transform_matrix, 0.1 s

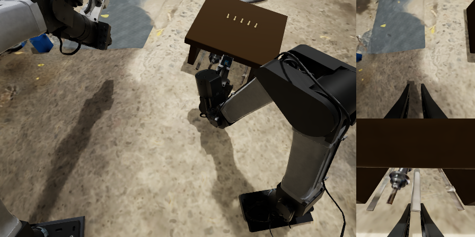R 434 -248 211, 81 -47 -35, -50 -87 0, 21. L 518 125 319, 52 -23 -82, -41 -91 0, 23. Camera 58 -2 745, 38 -12 -92, -14 -99 7
right matrix: 0.298 -0.499 0.814 0.434 -0.177 -0.867 -0.467 -0.248 0.938 -0.004 -0.347 0.211; gripper: 0.021
left matrix: 0.750 -0.409 0.520 0.518 -0.337 -0.912 -0.233 0.125 0.570 -0.001 -0.822 0.319; gripper: 0.023

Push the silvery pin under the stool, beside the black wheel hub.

right matrix: 0.295 -0.502 0.813 0.439 -0.179 -0.865 -0.469 -0.250 0.939 -0.007 -0.345 0.212; gripper: 0.000
left matrix: 0.750 -0.409 0.520 0.517 -0.336 -0.912 -0.233 0.125 0.570 0.000 -0.822 0.319; gripper: 0.024
